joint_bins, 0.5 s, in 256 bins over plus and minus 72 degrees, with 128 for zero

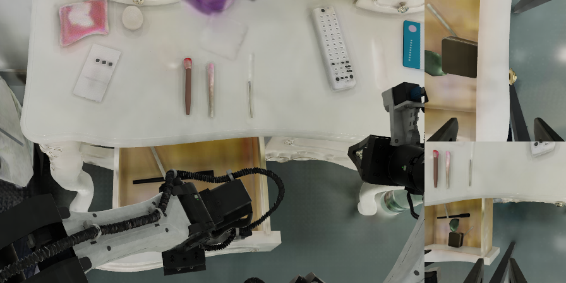R joints -40 72 61 -66 -29 -33, 237 -321 177, 47 25 -85, 0 -96 -28, 24. L joints -65 103 58 -43 0 19, 127 -43 9, 0 -2 -100, -99 -11 0, 71. Camera -4 4 895, 34 -12 -93, -3 -99 11

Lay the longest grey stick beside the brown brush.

128 128 128 128 128 128 66 141 115 102 170 119 78 80
